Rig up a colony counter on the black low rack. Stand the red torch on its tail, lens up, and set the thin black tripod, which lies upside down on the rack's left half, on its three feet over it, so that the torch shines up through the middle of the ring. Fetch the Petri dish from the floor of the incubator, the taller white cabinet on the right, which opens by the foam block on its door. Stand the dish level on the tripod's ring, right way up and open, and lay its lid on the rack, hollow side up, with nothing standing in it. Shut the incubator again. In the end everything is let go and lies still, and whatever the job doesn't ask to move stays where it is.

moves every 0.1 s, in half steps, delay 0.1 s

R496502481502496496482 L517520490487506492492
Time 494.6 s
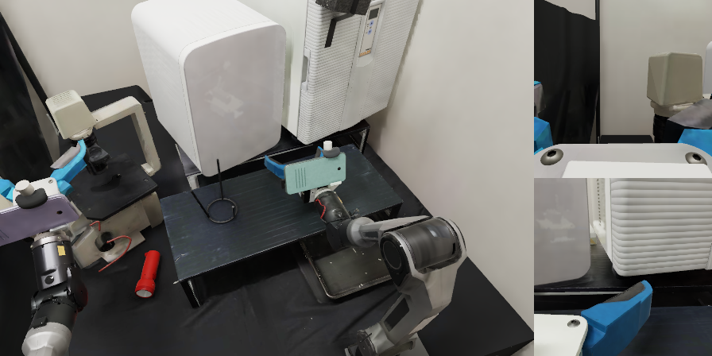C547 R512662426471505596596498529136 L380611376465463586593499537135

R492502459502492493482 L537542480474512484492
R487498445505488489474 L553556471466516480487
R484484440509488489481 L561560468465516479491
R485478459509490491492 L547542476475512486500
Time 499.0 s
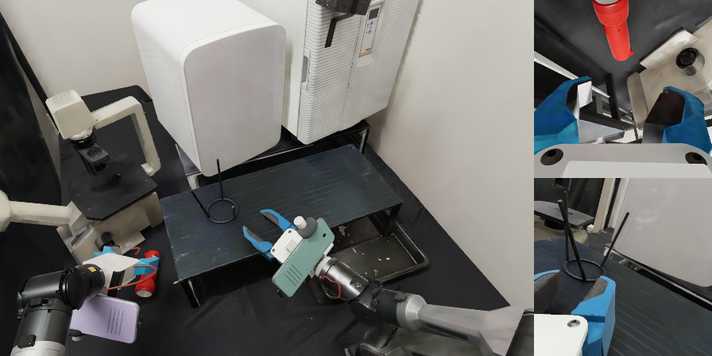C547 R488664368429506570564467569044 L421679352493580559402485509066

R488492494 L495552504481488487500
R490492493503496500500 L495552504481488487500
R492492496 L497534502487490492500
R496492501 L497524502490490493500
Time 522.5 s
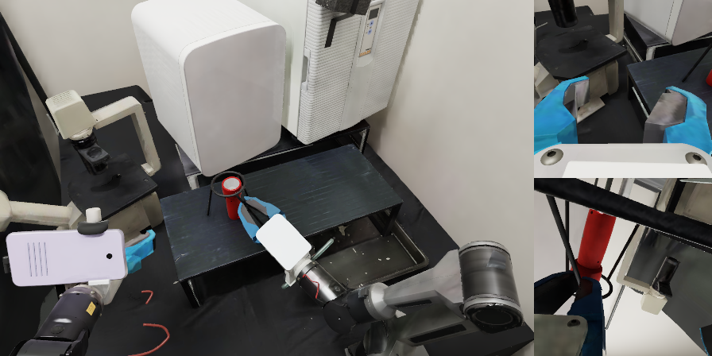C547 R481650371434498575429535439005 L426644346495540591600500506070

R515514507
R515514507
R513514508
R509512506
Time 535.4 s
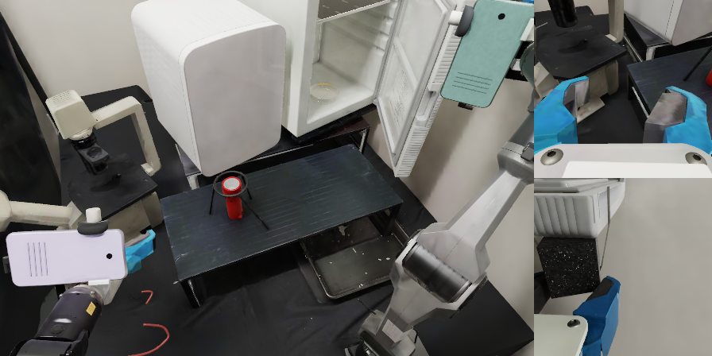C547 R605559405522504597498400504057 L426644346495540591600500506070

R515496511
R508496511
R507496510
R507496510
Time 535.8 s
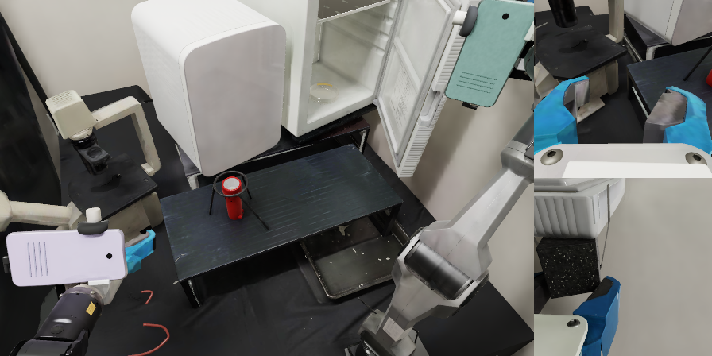C547 R606559405523503597497400504057 L426644346495540591600500506070

R504496509
R499498508
R496498508
R496498505
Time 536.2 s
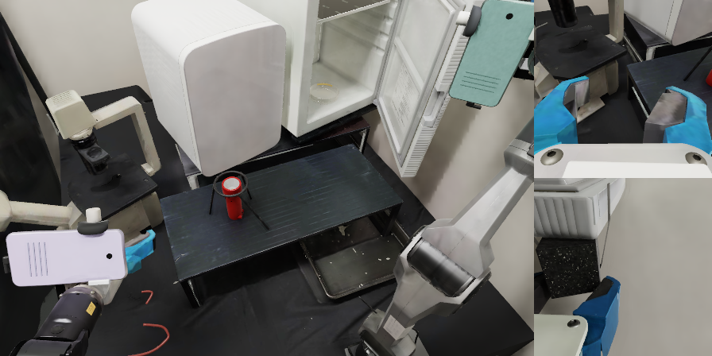C547 R608559406524503597496400504057 L426644346495540591600500506070

R496498505
R496498505499498498532
R495498506499498498532
R494508505498498507518
R494526505495498514500
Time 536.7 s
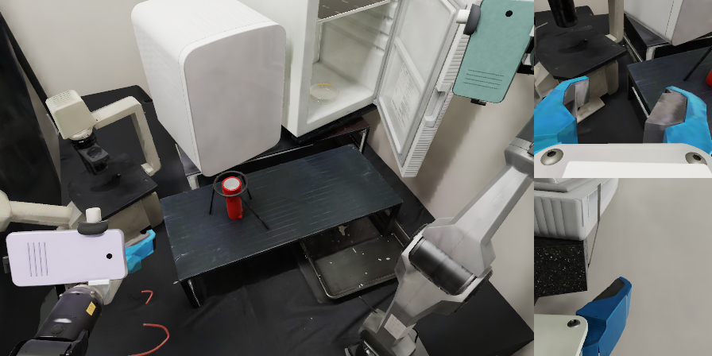C547 R609555406524499597490401502087 L426644346495540591600500506070

R494526505494498512500
R498526504494498509500
R500522500494500505500
R496516471500508507500
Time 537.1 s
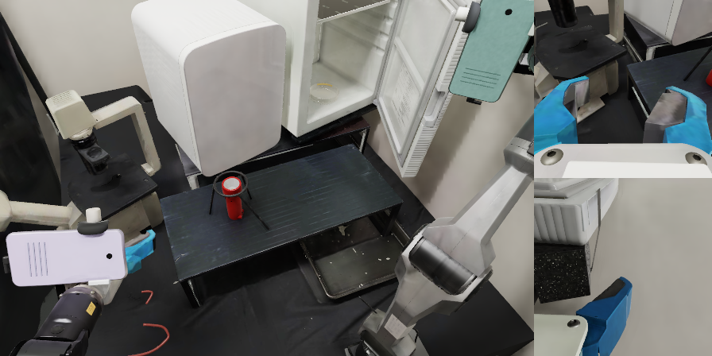C547 R607556406523500597494400502088 L426644346495540591600500506070

R489508441508518511500
R488496442510518507500
R468484439516514508500
R450492442519510513500
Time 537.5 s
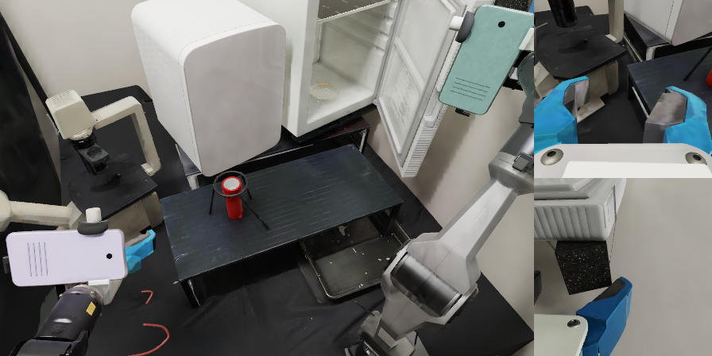C547 R606561400529502596502400502088 L426644346495540591600500506070

R458498456515506511500
R448502469514500512500
R439510480512494513500
R428520486513490518500
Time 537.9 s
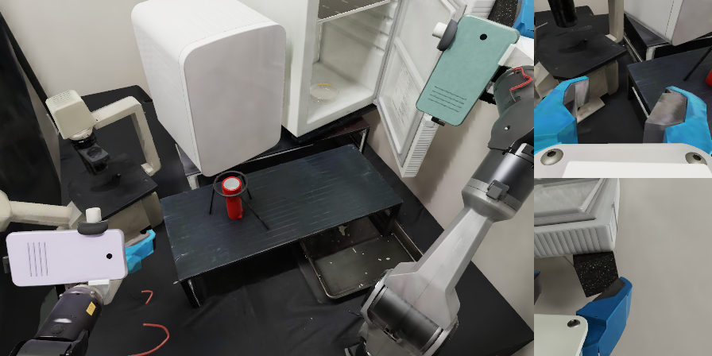C547 R598563395531499595508400496088 L426644346495540591600500506070

R449508488511492512500
R449508488511492512500
R442512488511488515500
R429518490513484521500
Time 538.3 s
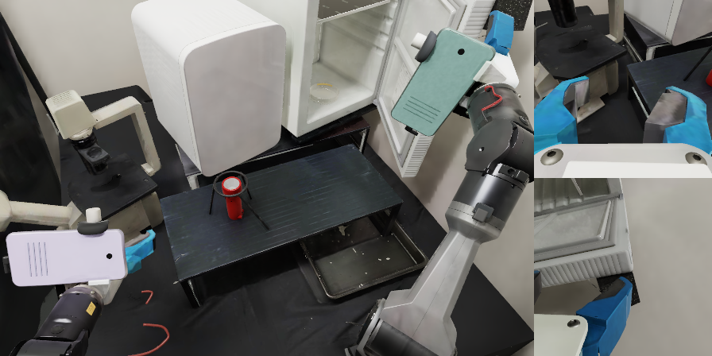C547 R588568395525498597518402494088 L426644346495540591600500506070

R428524496510484525500
R430528502511482529500
R451522501509488523500
R462528513508490524505
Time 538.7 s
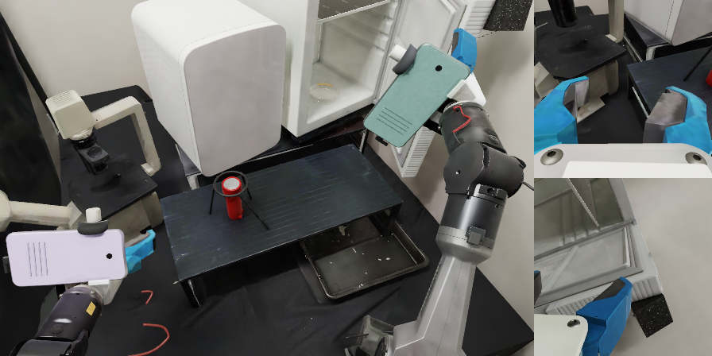C547 R573576396513499599535407494088 L426644346495540591600500506070

R465534523507492530505
R474530522506494525500
R481534529506496528500
R484536536506498528500
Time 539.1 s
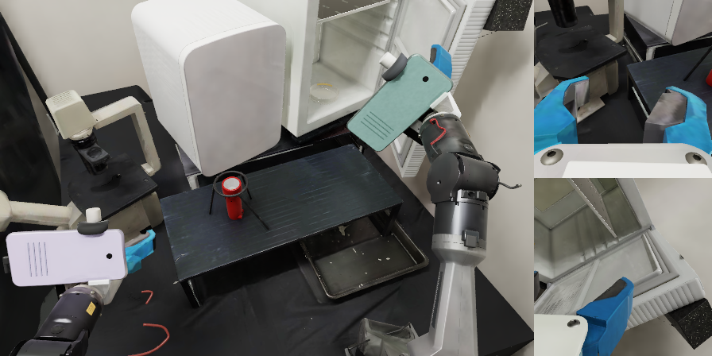C547 R567585400508501600550413497092 L426644346495540591600500506070

R486534538506498528500
R489540545504500529508
R488546551504500532508
R489546553502500530500
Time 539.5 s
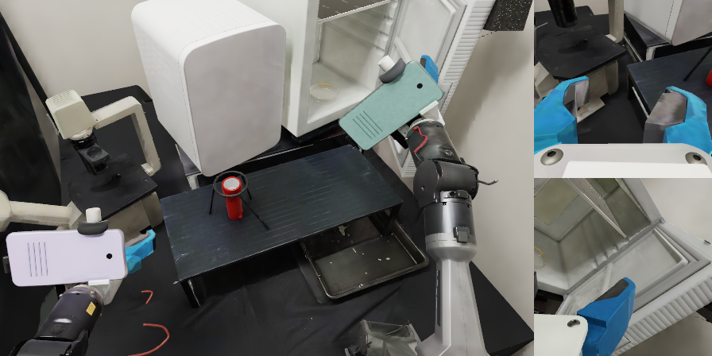C547 R563592406506500600564423496097 L426644346495540591600500506070

R489552555502498530505
R485552558504498532505
R485544551504498529500
R483544552505498534500
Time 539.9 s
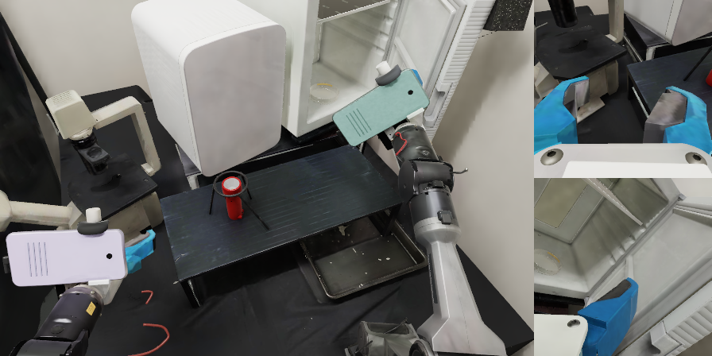C547 R561604415506504600576436498103 L426644346495540591600500506070

R485546553505496534500
R487542549505496531500
R485546551504496532508
R482548553503494535508
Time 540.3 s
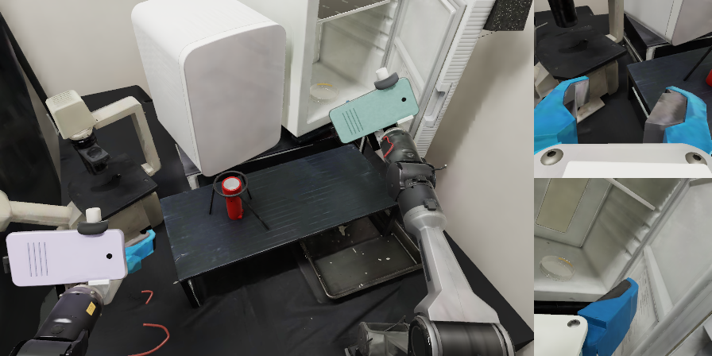C547 R558614423504505600587450499105 L426644346495540591600500506070

R483542547504492532500
R482544550502490530505
R480544554502488530505
R486542552501488529500
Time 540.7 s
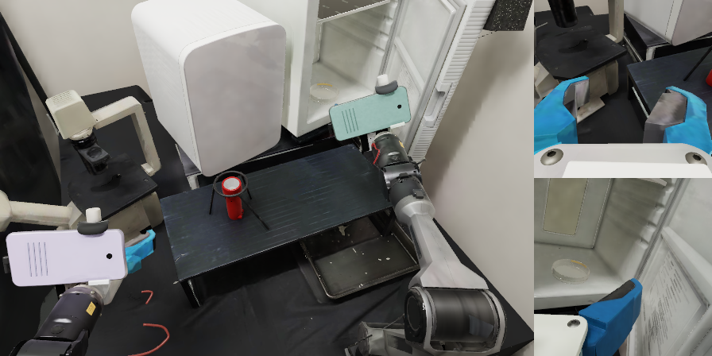C547 R555624432500506600594467502114 L426644346495540591600500506070

R487542557501488529500
R488544561500486527500
R488538561500486524500
R493518545501490519500
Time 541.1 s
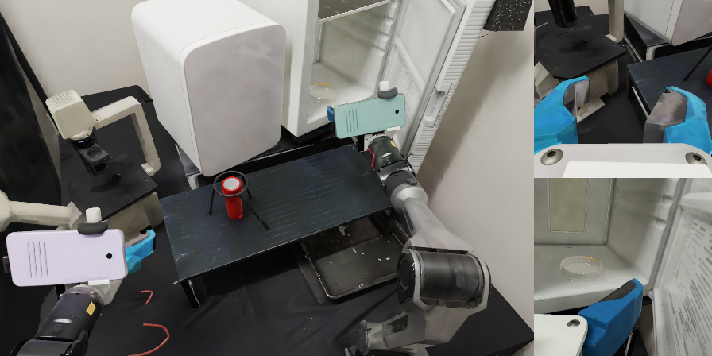C547 R553633440494508600598481507115 L426644346495540591600500506070

R494504539503490515500
R496498538505492511500
R496498535505492511500
R498500531504492509500
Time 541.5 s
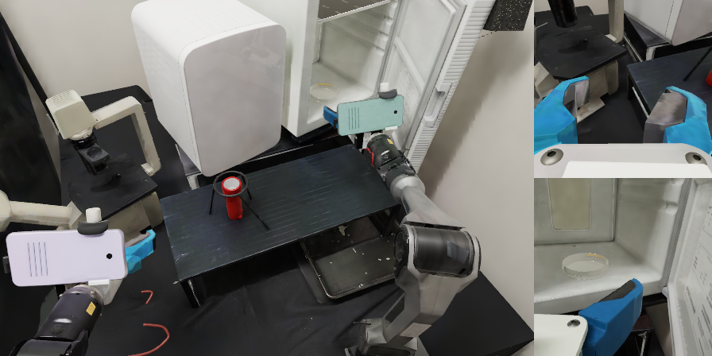C547 R551639448488509599599490513115 L426644346495540591600500506070

R500498524503494508500
R501494522505494506500
R501492519504496505500
R500492517504496505500
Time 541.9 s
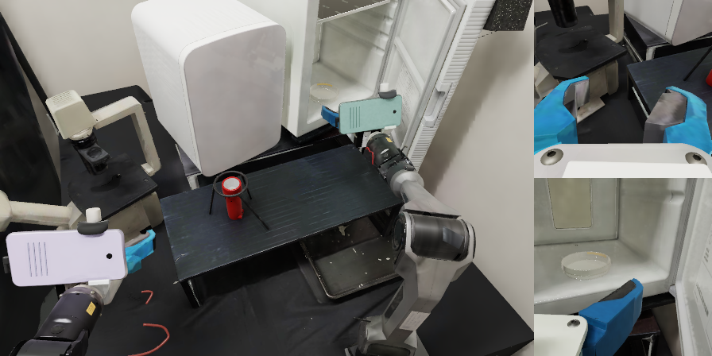C547 R551642452484509598598494516115 L426644346495540591600500506070

R502492516504496505500
R502492516504496505500
R504490512505498504500
R503488508
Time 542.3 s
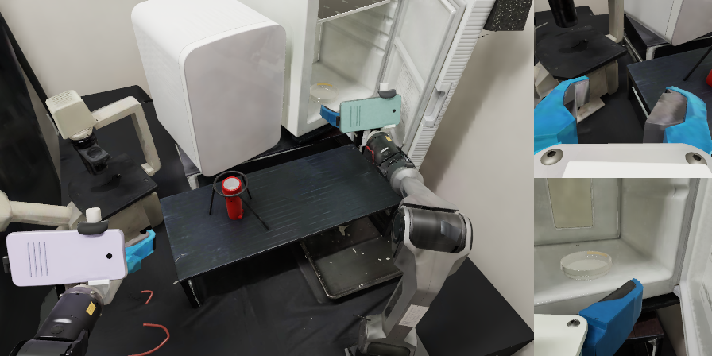C547 R550644455482509598598496518115 L426644346495540591600500506070

R505484504
R507482502
R507482502
R507482502
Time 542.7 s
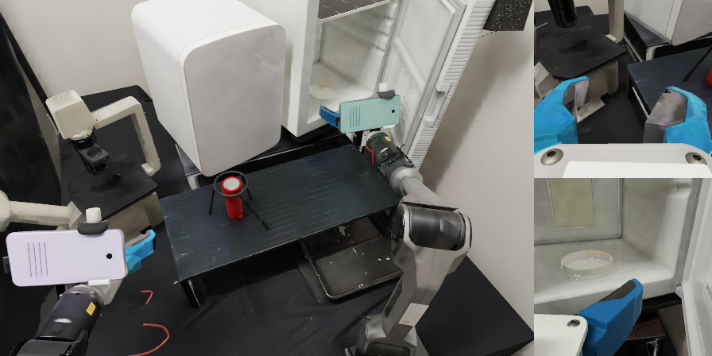C547 R550644455481509598598496519115 L426644346495540591600500506070

R507486502
R506488501
R503494500
hold
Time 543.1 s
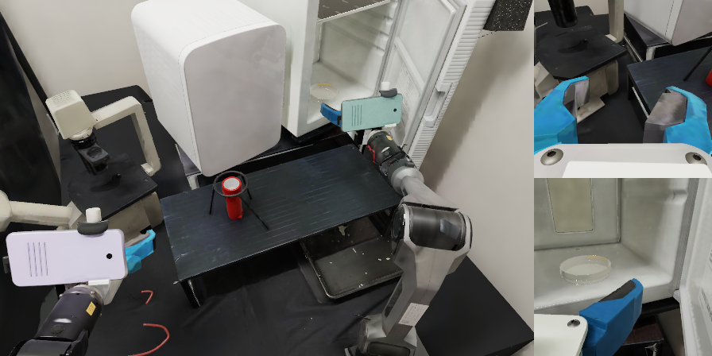C547 R550642455482507598598497519115 L426644346495540591600500506070

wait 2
R490506527
R477512554
R467518574
R471520551
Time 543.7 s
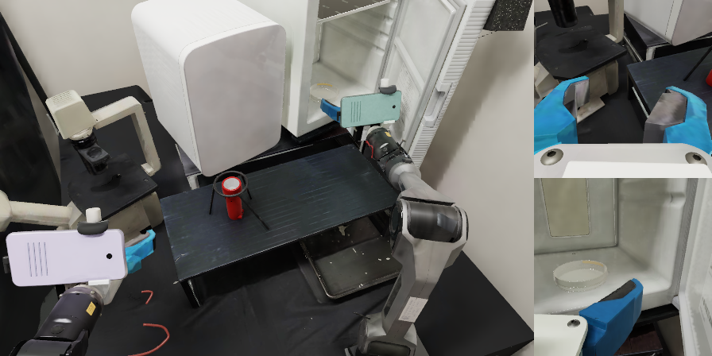C547 R550642461482505598598497518115 L426644346495540591600500506070

R471522551
R470522557
R469522562497502500500
R471524551
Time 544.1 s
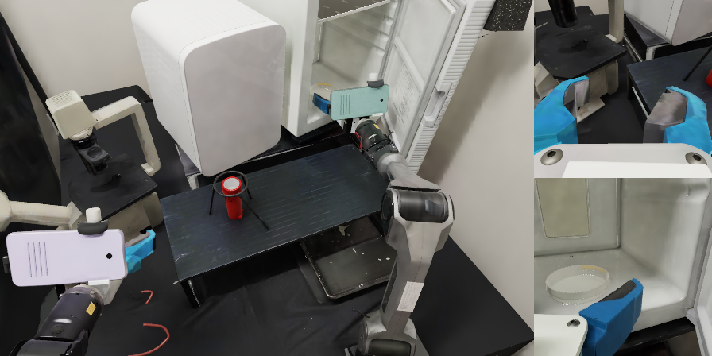C547 R546644471482505598598497518115 L426644346495540591600500506070

R473522542
R479516535
R480514530
R480514524
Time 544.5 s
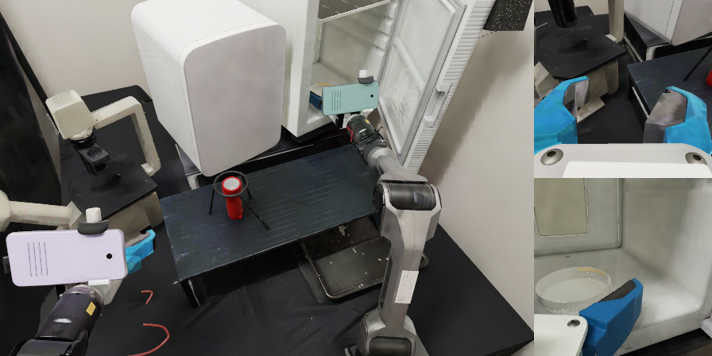C547 R543646478483505598598497517115 L426644346495540591600500506070

R483514520
R485512513
R485512513
R484510512
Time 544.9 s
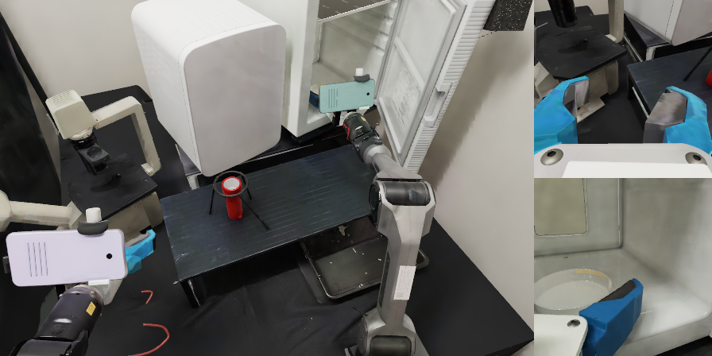C547 R541647482483505598598497517115 L426644346495540591600500506070

R483510515
R484512512
R488512507497502500495
R488510501497502500495
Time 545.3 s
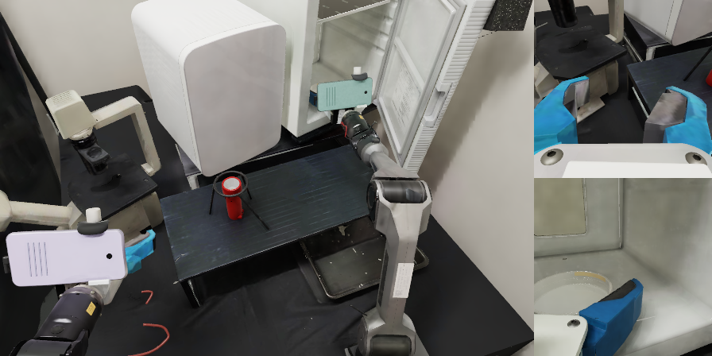C547 R541648484483505598598497517115 L426644346495540591600500506070

R490508500497500500492
R489510498496498498492
R489510498496498498492
R492508499496498498492
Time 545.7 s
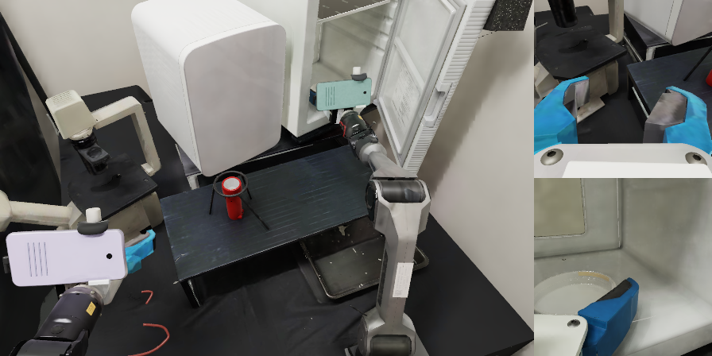C547 R540648485484505599599498516103 L426644346495540591600500506070

R492506499499500498492
R494502499499500498492
R496502498499500498495
R500504500500500500495
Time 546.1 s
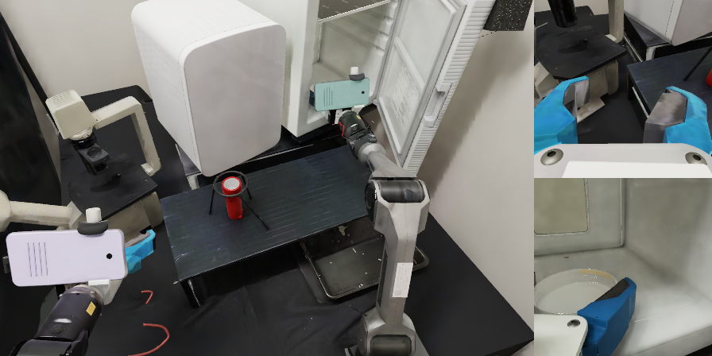C547 R539648484483506598599497517098 L426644346495540591600500506070

R502504499500500500506
hold
hold
hold
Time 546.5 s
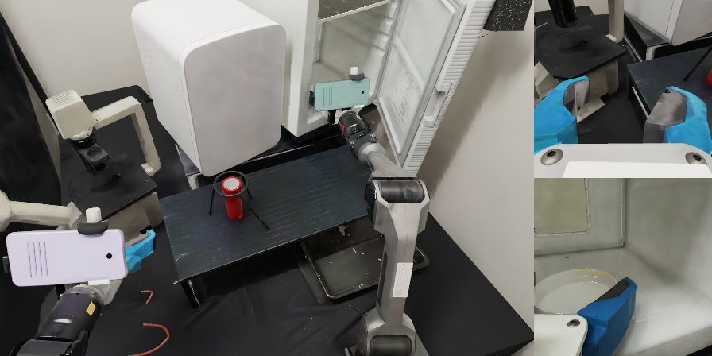C547 R539648484483506598599497517098 L426644346495540591600500506070

R502480499503500500500
R502458499508500501500
R502444496511500502500
R504430492514500502500
R513430471512500503500
R521432450511500502500
R529446432510502500500
R538458423509504499500
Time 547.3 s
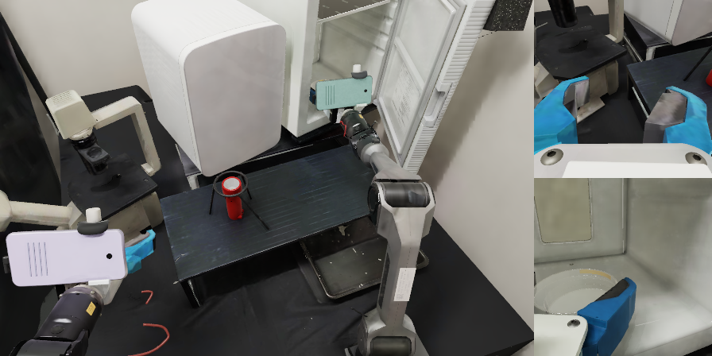C547 R540643480483504598598497517098 L426644346495540591600500506070

R539466424509504496500
R539466422509506496500
R540464419512506496500
R538464423512506496500
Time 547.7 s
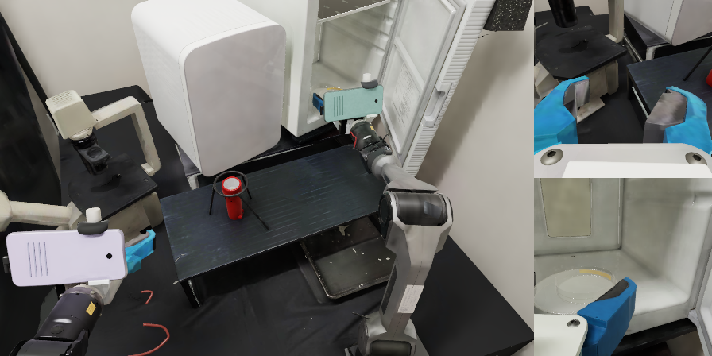C547 R545643466485504599599493515098 L426644346495540591600500506070

R531462420511506492500
R524464418511504487500
R518464420511504485500
R511464420511502482500
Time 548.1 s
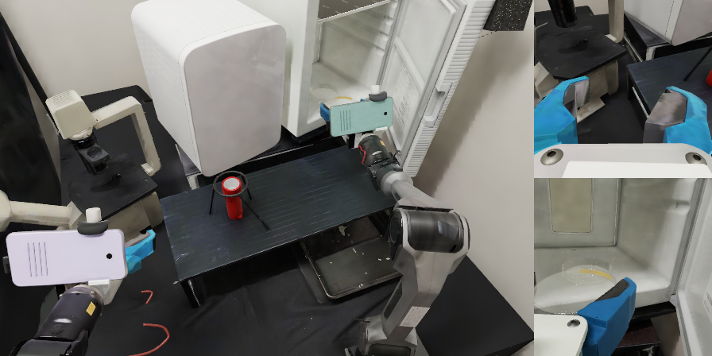C547 R549642453487503599598487513098 L426644346495540591600500506070

R503466416513502478500
R501466417512502476500
R500468416511502475500
R500468416511502475500
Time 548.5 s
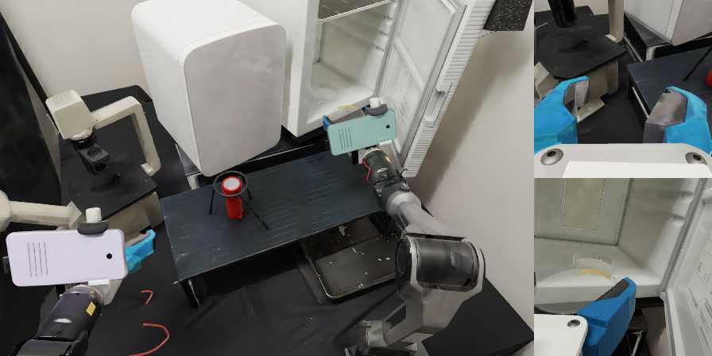C547 R549640441488502599596476512098 L426644346495540591600500506070

R498472420510502476500
R497480418508502474500
R496484416508502474500
R494486418507502475500
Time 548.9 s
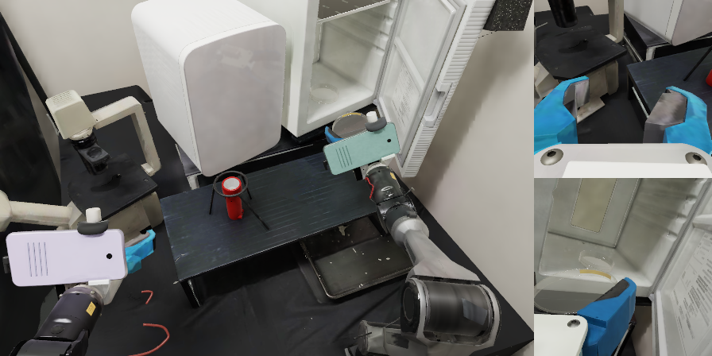C547 R549637425489499599591461510098 L426644346495540591600500506070

R493484416506502474500
R492484414506500471500
R493486419506500471500
R494490448509502434500
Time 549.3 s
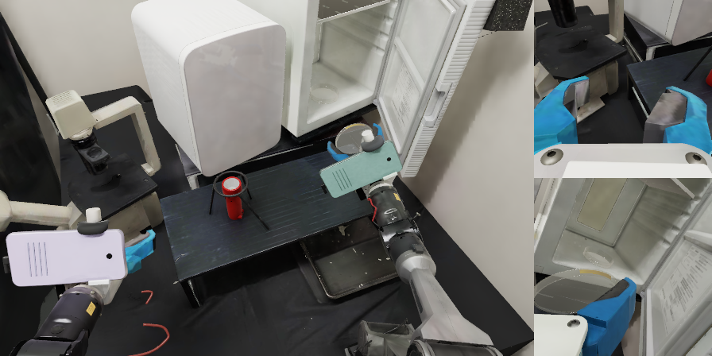C547 R548635411489498599585448508098 L426644346495540591600500506070

R497494475511506403500
R501494492510506416500
R505492496513508409500
R506488498510506436500
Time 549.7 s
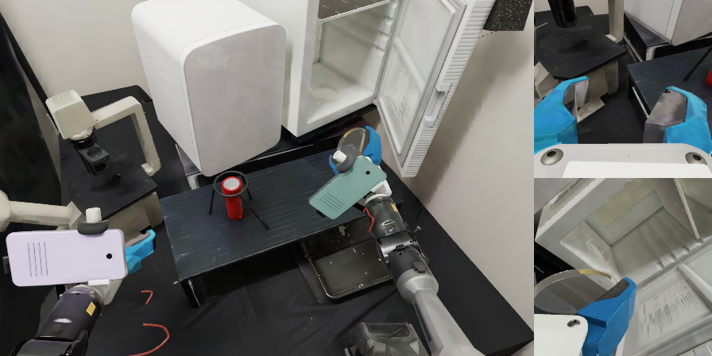C547 R547636406488499599555416505098 L426644346495540591600500506070

R503486498512506412500
R503488498513508396500
R503488498512506415500
R504490499514508403500
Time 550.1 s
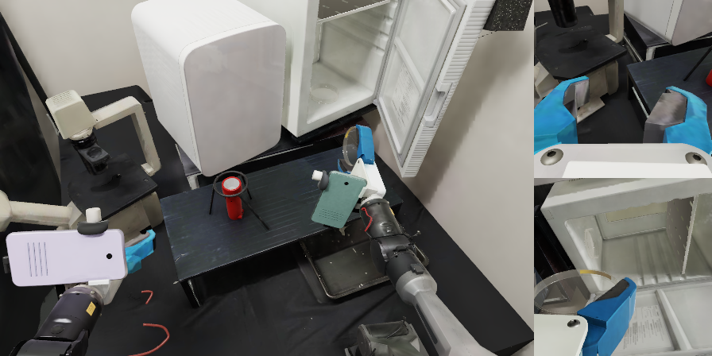C547 R547635406489499599509400500098 L426644346495540591600500506070

R503486500516508389500
R503484500518508365500
R504486502521510359500
R501486502519510357500
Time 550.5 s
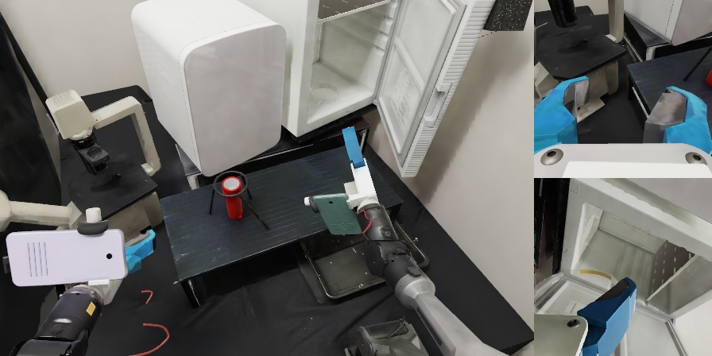C547 R547634405489498599457410494098 L426644346495540591600500506070

R498512501509504390500
R497534500496500424500
R496554498488498449500
R496564495484496455500
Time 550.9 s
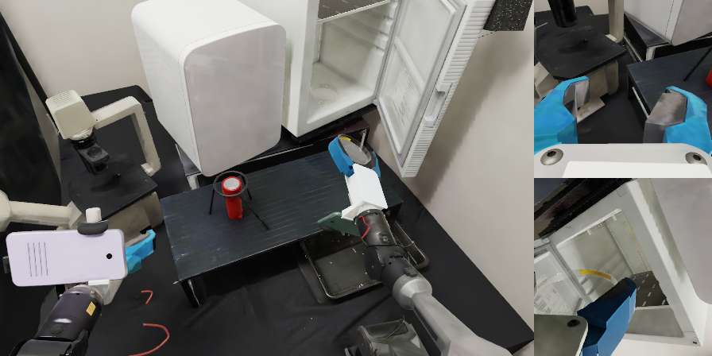C547 R546637405489500599411455491098 L426644346495540591600500506070

R496570495484496455500
R496572495485496456500
R497570502489494458500
R496570508490494460500
